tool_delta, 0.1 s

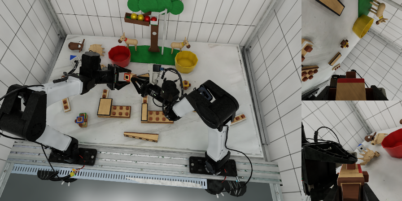R -66 682 482, -82 -3 57, 44 61 66, 30. L -99 685 497, 83 44 34, 15 -77 62, 53. Camera 847, 1 88 48, 100 -1 0

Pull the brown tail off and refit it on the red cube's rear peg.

R502499497500502501470 L498501500500499500459
